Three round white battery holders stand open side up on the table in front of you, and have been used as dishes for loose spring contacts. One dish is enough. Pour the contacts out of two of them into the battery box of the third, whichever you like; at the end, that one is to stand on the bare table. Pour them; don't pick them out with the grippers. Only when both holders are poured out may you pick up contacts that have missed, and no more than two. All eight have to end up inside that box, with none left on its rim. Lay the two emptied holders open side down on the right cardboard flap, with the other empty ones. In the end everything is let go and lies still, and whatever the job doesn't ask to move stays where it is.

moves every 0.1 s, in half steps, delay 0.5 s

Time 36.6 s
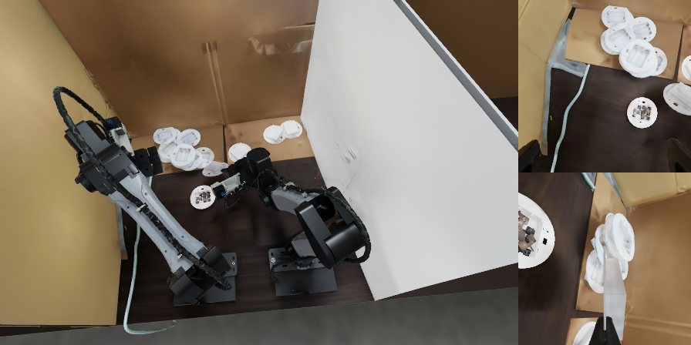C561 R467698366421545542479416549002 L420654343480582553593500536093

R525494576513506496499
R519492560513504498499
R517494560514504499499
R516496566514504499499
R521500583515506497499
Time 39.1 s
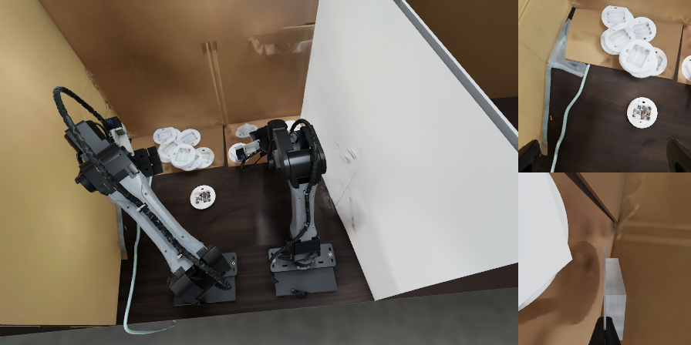C561 R487717416445545570473411536002 L420654343480582553593500536093

R497504504
R497504504
R495504503
R495504503
R495504503
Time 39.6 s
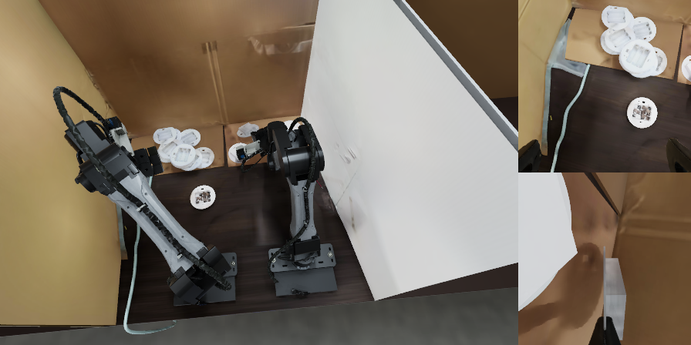C561 R488718417447544572473410534002 L420654343480582553593500536093

R496504501
R498504502
hold
hold
R500504498
R500504498
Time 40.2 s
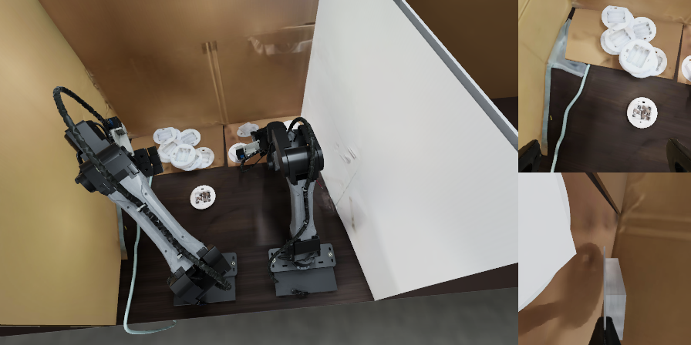C561 R488718418447543573473410534002 L420654343480582553593500536093

R500504498
R500504498
R500504498
R500504498
R500504498498500502540
R500504498498500502540
R500502498498500500540
R500496500500500500520
R500492502502500500512
